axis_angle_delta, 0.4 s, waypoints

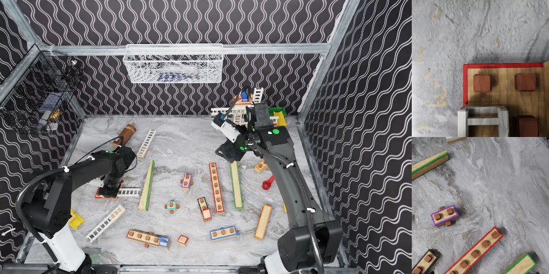R 360 -159 280, 41 56 -72, 81 -58 2, 70. L 300 300 45, 1 46 -89, 100 -3 0, 31. Camera -101 -108 914, 62 1 -79, 1 -100 -1

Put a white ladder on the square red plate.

right position: 0.0 0.0 0.0; gripper: 7.0
left position: -0.2 0.5 -0.4; rotation: 0.96 -0.11 0.25 3.0; gripper: 0.0
